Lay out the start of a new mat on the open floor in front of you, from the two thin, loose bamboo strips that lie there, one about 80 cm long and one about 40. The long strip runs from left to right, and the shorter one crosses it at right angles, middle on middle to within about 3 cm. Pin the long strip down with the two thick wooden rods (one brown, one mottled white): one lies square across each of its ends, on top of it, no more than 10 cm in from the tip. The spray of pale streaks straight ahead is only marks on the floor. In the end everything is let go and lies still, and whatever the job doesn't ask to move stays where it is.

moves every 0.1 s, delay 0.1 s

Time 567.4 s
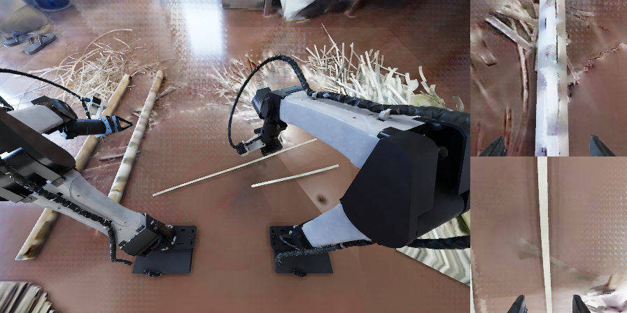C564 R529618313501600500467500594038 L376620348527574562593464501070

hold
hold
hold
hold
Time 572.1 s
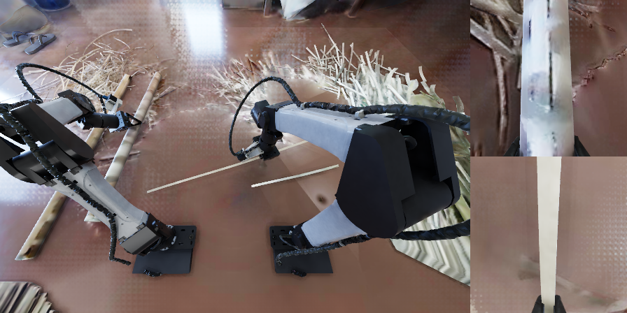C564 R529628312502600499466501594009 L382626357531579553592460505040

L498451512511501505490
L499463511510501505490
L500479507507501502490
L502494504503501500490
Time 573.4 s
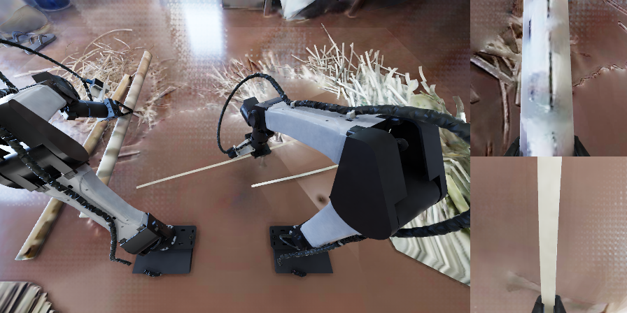C564 R519625314500600503468497595009 L381610360527574562594465501040

R460509497496516498493 L500508499
R459508497496517498493 L500506499
R471508497497514498493 L500504499
R472513496496514498493 L500502499
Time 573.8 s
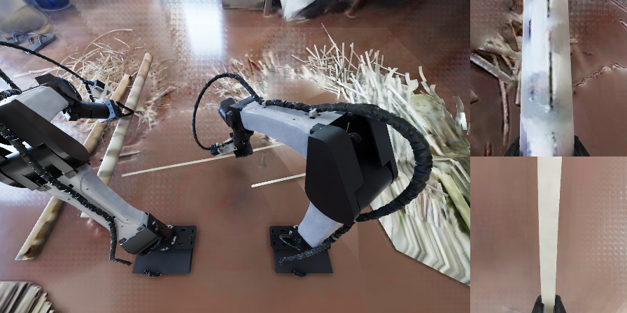C564 R504626314499600503477497597009 L381612360528574561594465501040

R471517496496514497493
R463520498497514497493
R469519496497512498493
R472521496497512498493
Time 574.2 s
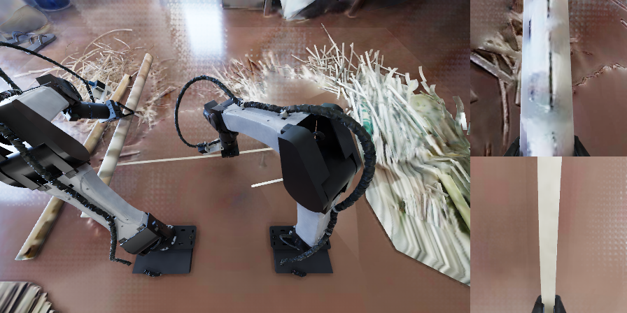C564 R493629315500600502487498599009 L381612360528574561593464501040

R472524498498513498493
R477522500498511498493
R485522497498508498493
R494520498498506498493
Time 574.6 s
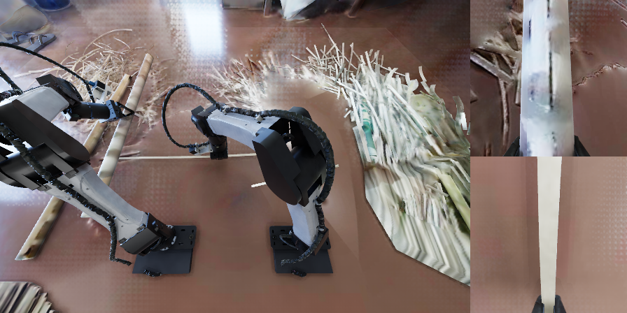C564 R484633314501600500495500600009 L382612360528575561593464501040

R497517501499505498493
R498517501499504498493
R498515500499503498530
R499512500500502499530
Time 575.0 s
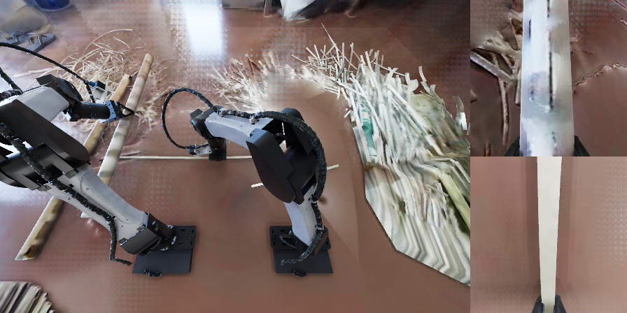C564 R484635314501600499498501600012 L382612360528575561593464501040

R499500500500502499522
R499490500
R504472498
R509457496499501499500
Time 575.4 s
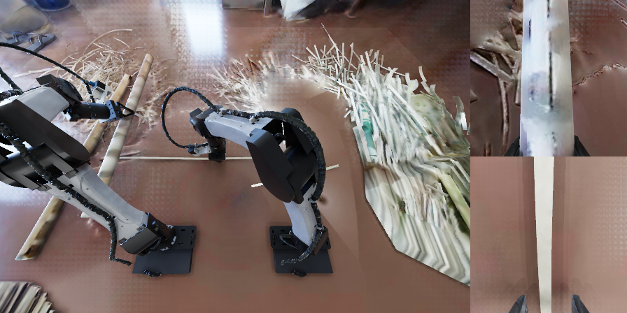C564 R483634315501600500498500600037 L382612360528575561593464501040

R523457491499500500500
R533459489500499501500
R541467487499498502500
R547482486498497501500
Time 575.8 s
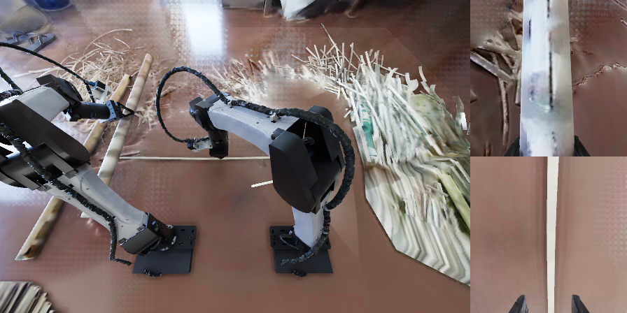C564 R488621313499600501498499600037 L382612360528575561593464501040

R547492485498496501500
R545498485498495501500
R542499487499495503500
R540499489500494504500
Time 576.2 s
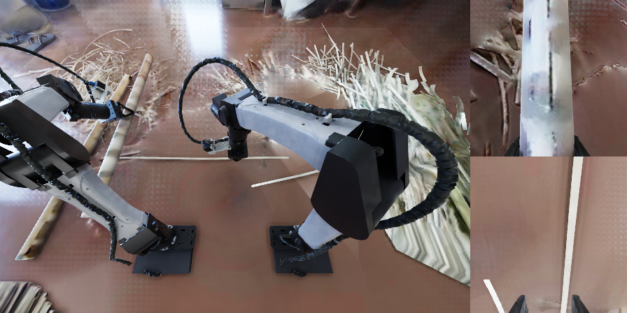C564 R503617307498600498496502600037 L382612360528575561593464501040

R540500489501494504500
R539501489501494504500
R539502489501494504500
R539502489500494504500
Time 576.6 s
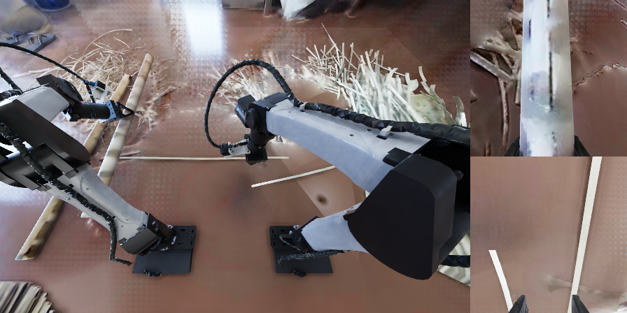C564 R517616303494600498493502600037 L382612360528575561593464501040

R540503488500493504500
R540504487500493504500
R539505486499493504500
R539506486499492504500
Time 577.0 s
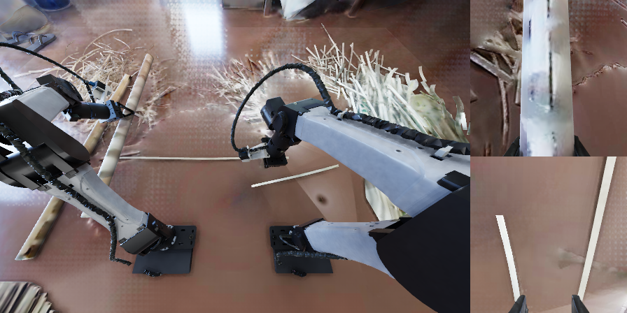C564 R531616300490600498490501599037 L382612360528575561593464501040

R540507486499492504500
R539508484498492504500
R536507484498492504500
R531506484498492503500
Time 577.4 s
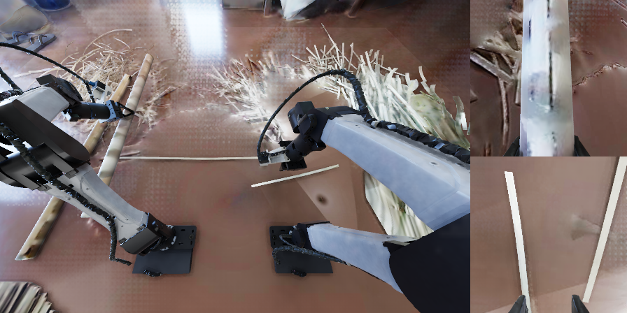C564 R544617297486599499487500599037 L382612360528575561593464501040

R526505484498492503500
R520505484497493503500
R516504485497494503500
R510505487496495502500
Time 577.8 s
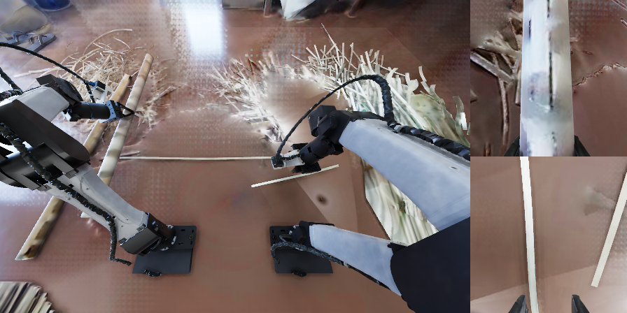C564 R554618295484599499483498599037 L382612360528575561593464501040

R508504487496496502500
R507504487496497502500
R508505487496498502500
R508505487496498501500
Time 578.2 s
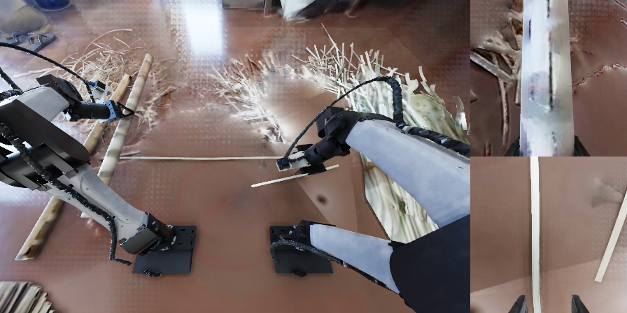C564 R557618294483599499480498598037 L382613360528575561593464501040

R507505487496498501500
R506504487496499502500
R504504488495499501500
R501504489495499501500
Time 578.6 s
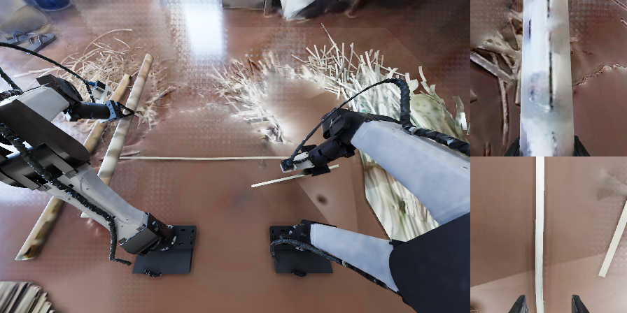C564 R560618293483598499479497598037 L382613360528575561593464501040

R499504489495499501500
R499504490496500501500
R499504490496500501500
R499504491496501501500
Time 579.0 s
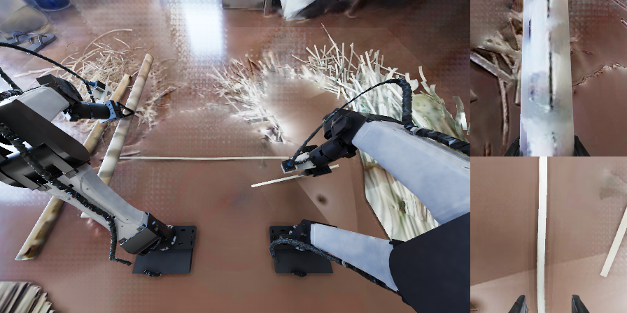C564 R560618293482598498477498597037 L382613360528575561593464501040

R499504492496501501500
R499503494497501501500
R500502496
R500501498
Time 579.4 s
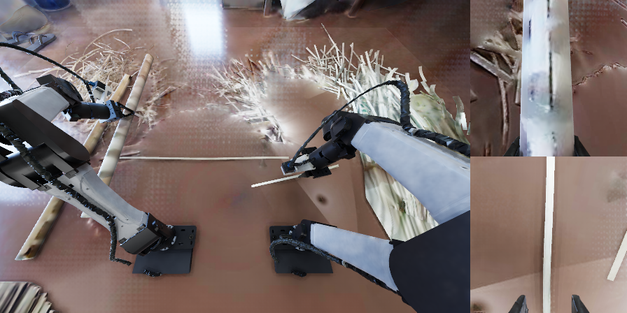C564 R560618291482598496478500597037 L382613360528575561593464501040

hold
hold
hold
R498511500
R496521500
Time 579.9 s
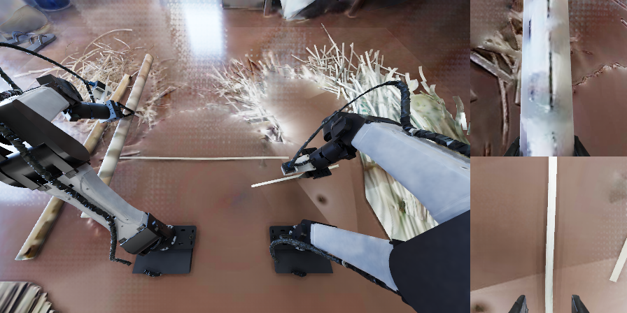C564 R560619290481598495478501598037 L382613360528575561593464501040

R494534500500501500500
R493540504
R494529509504502499500
R495524512506501498500
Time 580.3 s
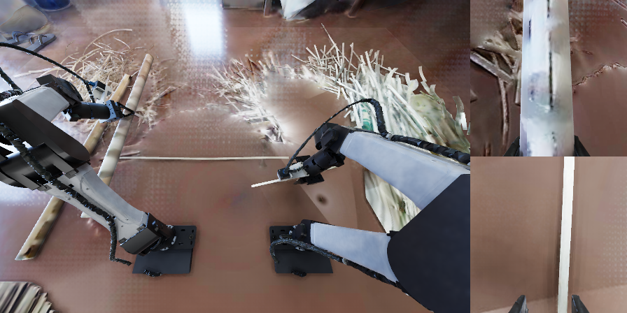C564 R558629286480597490479506598037 L382613360528575561593464501040

R496521514507501498500
R496520511505501499500
R497517509503501499500
R498512511504501499463
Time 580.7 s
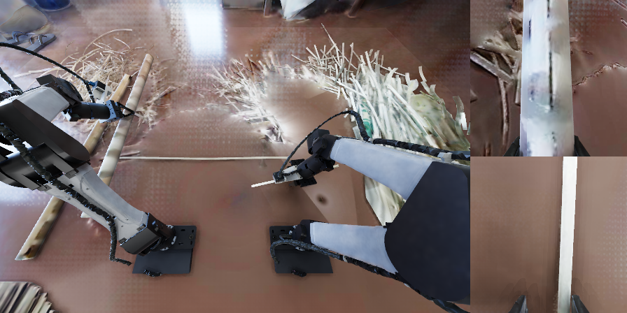C564 R557636287481598492480504598037 L382613360528575561593464501040

R498509510504500499463
R498506507503500499484
R498505506503500499492
R498505506502500499492
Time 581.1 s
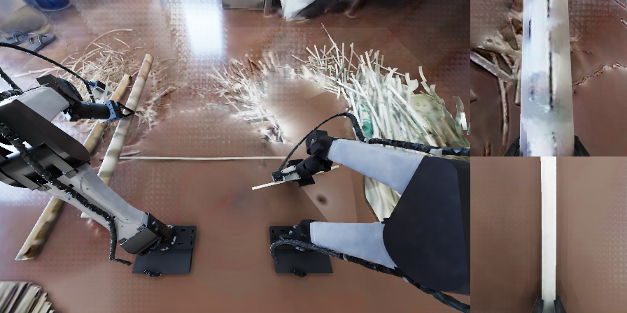C564 R556637288481598493480503598009 L382613360528575561593464501040

R498505505502500500492
R498496505
R498487505
R497474507
R496460508503501499492
R484458512503508499492
R472464512502514499492
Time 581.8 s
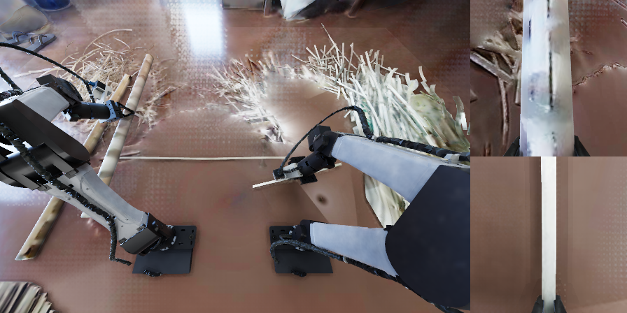C564 R556631290481598495481501598009 L382613360528575561593464501040

R462478511499521500492
R458486513499526500492
R470491514501524500492
R469492519502526500492
